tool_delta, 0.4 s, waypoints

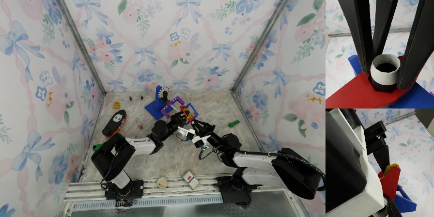R 171 601 380, -74 -25 62, 39 -92 9, 21. L 134 593 429, 76 -15 63, 8 99 14, 38. Camera 859, 1 78 62, 100 -1 0

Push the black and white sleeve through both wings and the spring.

R499500501499499500479 L497503492498499500497
